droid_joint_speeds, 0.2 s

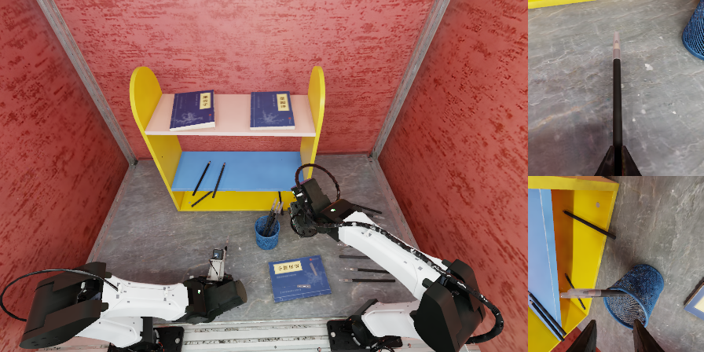R joints 33 75 59 -38 4 103, 297 -129 176, 53 24 -81, -78 -24 -58, 31. L joints -75 80 27 -17 -44 -59, 175 110 47, 74 -5 -68, -11 -99 -5, 7. Camera -125 -22 855, 66 -2 -75, -3 -100 0

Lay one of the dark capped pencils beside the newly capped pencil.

[-0.37, 0.11, 0.04, -0.17, -0.07, -0.13, 0.66, -0.02, 0.26, 0.05, 0.04, -0.06, -0.19, 1.00]
